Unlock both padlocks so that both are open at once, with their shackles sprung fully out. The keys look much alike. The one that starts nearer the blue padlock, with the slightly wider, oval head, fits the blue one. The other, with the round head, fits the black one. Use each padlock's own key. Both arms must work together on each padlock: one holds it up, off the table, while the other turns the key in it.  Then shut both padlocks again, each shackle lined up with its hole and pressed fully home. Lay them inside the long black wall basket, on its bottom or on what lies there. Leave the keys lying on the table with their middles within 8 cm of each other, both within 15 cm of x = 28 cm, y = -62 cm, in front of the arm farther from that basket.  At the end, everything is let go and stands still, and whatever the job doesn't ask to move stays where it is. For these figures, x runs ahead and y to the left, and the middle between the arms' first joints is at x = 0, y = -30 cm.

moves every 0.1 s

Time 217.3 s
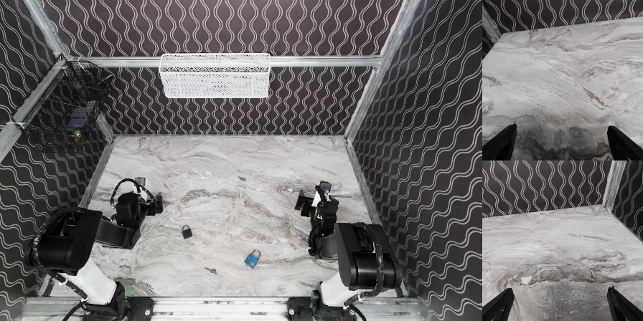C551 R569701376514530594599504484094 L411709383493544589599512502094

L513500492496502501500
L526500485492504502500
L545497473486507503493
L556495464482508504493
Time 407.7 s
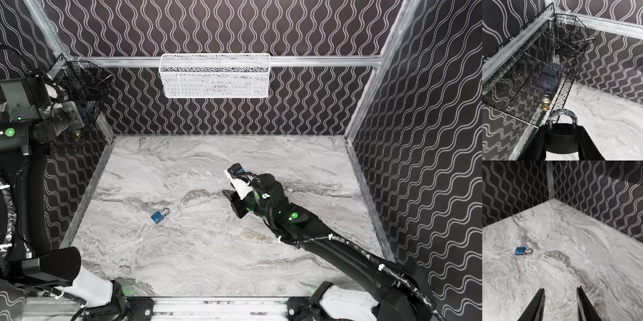C551 R492661355436540566571497571032 L383612387467550580592499538032

R497490502 L498506491495499499490
R497490502 L498504492496499499490
R497491502 L498502493497499499490
R498496501 L498500494
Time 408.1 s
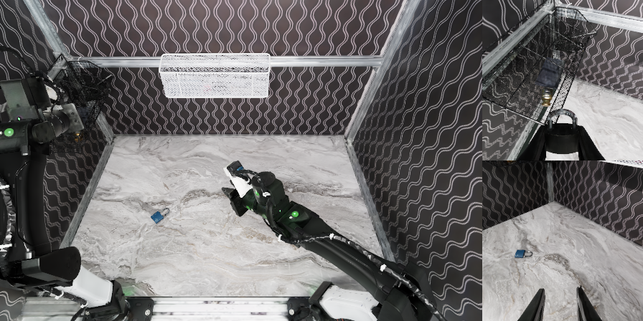C551 R492658356436539566571496570032 L383613386468552579592499538032

L498500495
R499502501 L499500497
R499502501 L499502499
hold
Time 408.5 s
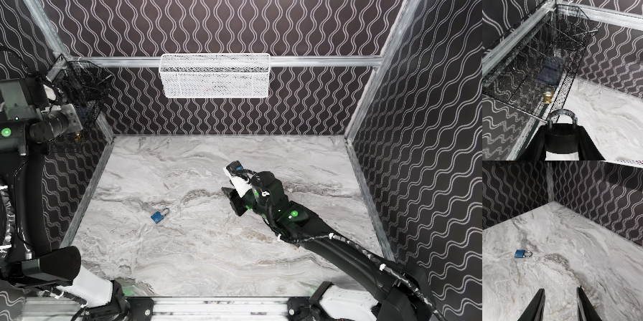C551 R491658356436539566571496570032 L383613385468554578592499539032

hold
hold
hold
hold
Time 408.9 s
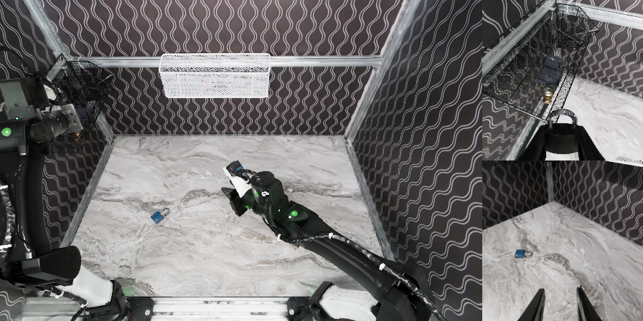C551 R491658356436539566571497570032 L383614385468554578592499539032

L494502505498502505490
L488505510495503509490
L478510518490505516490
L473514524487508521490
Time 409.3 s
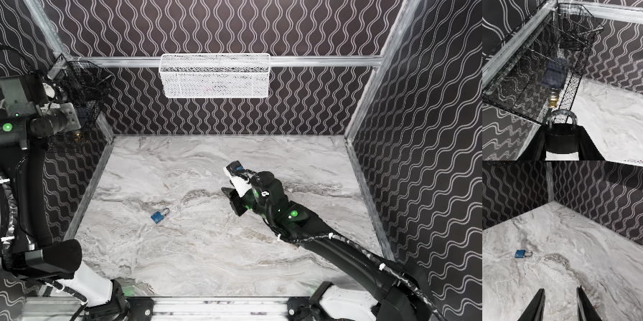C551 R491658356436539566571497570032 L379615388465555576593508537032

L468519525484508523490
L466521524483508524490
L466520523484507521490
L467520522485505519490
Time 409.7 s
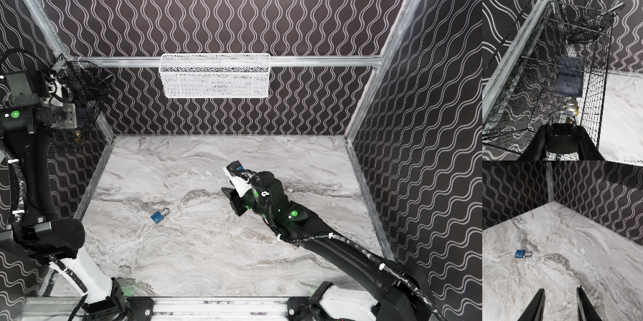C551 R491658356436539566571497570032 L368623398460559570591530528032

L470520519487504515490
L472521517489502512490
L476521516491501509490
L478519516493501507490
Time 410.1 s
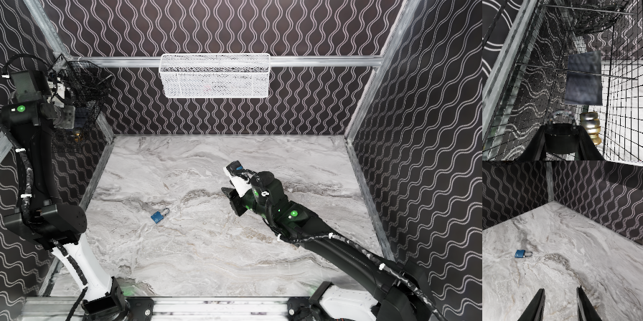C551 R491658356436539566571497570032 L360630404456562564589540522032

L483517517496502505490
L487515517498503503490
L491513519500504501490
L493512522502505500490
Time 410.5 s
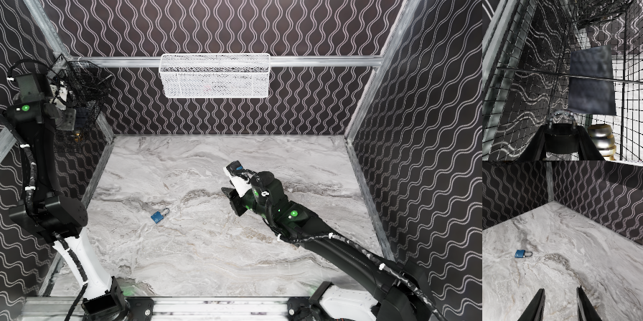C551 R491658356436539566571497570032 L355637408455564562588542520032

L497512524503508499490
L500510524503510499490
L505508524504513498490
L509507524504515498490
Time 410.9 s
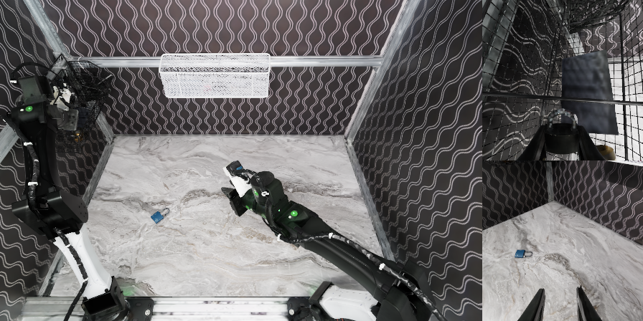C551 R491658356436539566571497570032 L355641414462565566591539513032

L511506524505516497490
L512505523506517497490
L510505522505515498490
L508507521505514498490
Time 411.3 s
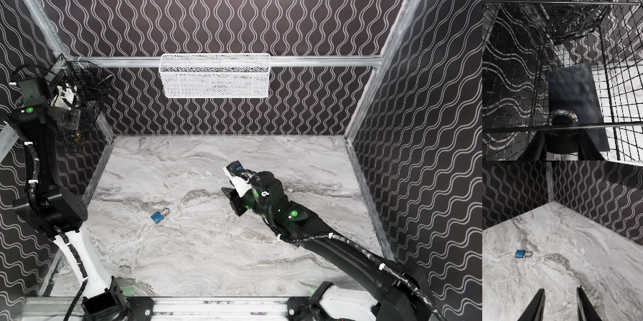C551 R491658356436539566571497570032 L357643419473564572593535504032

L505509517503511499490
L504507514503508499490
L503502510503506500490
L503499507502505501490
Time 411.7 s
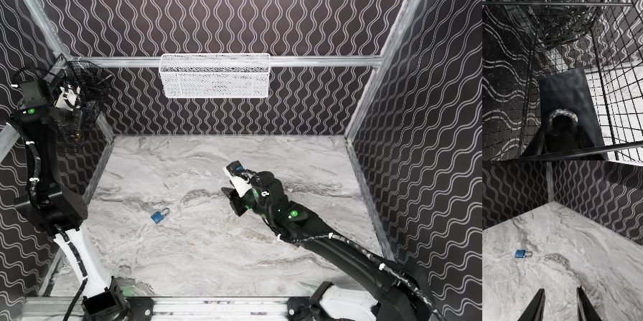C551 R491658356436539566571497570032 L358645422479563575594533498032

L503500506502504501490
L502500505501503501490
L502500504501502501490
L502500504501502501490
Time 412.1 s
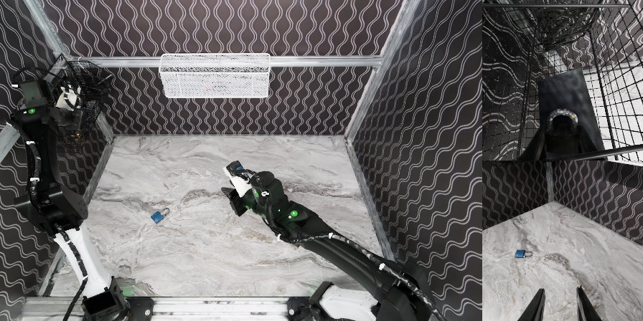C551 R491658356436539566571497570032 L358646423480563575594533497032

L501499504
L501500503
L501500502
L501499501
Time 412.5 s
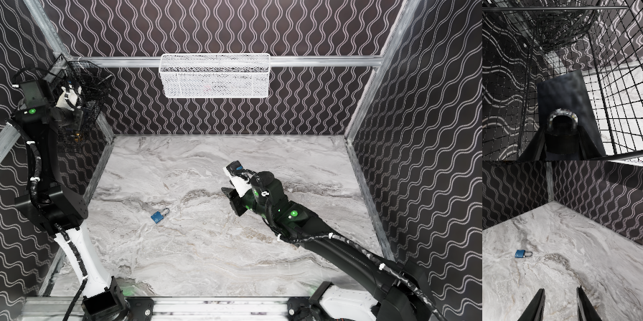C551 R491658356436539566571497570032 L358646423481563576594534496032

hold
hold
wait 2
L501500500500500500514
L501500500500500500514
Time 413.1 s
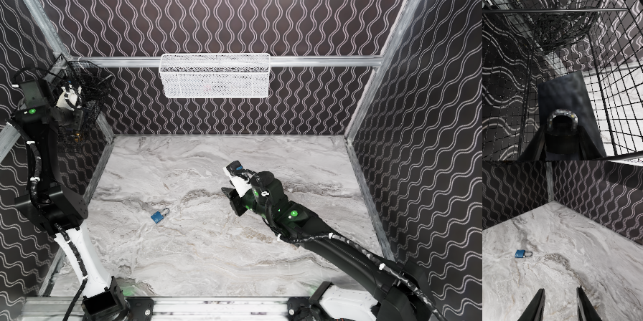C551 R491658356436539566571497570032 L358645424480562576594534496038

L501500500500500500513
L501501499
L501502498
L501502498
L501502498
L500502498
L500502498
L500502498
L501499495499498500500
L501496492498497501500
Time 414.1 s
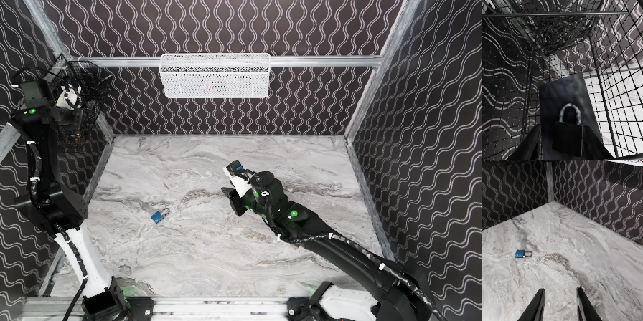C551 R491658356436539566571497570032 L358645424480562576594534496044

L498492486498492502500
L494485480498488504500
L492480475498484505500
L491475472498482506500
